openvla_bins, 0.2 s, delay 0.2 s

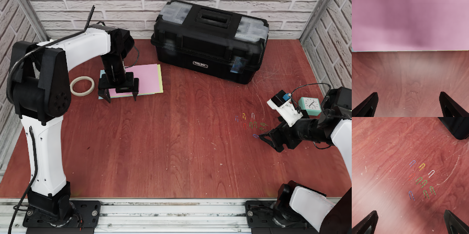R 292 33 701, -41 0 91, 76 -55 35, 93. L -187 -66 812, 0 61 79, 99 -8 6, 85. Camera 707, 0 -53 -85

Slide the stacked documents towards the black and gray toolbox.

128 128 128 128 128 128 255 126 129 117 150 126 130 245
